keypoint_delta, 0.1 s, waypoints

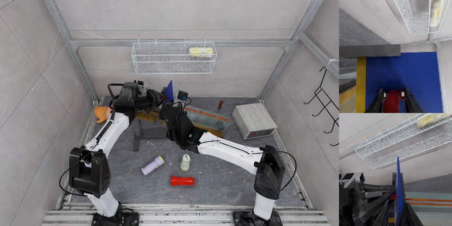R 3 557 518, -11 13 99, 92 38 6, 25. L -32 592 575, 75 34 57, 42 -91 0, 32. Camera 896, 0 77 63, 100 0 0

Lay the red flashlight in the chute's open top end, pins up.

R499489480501495501508502500 L480487478497499506493507504
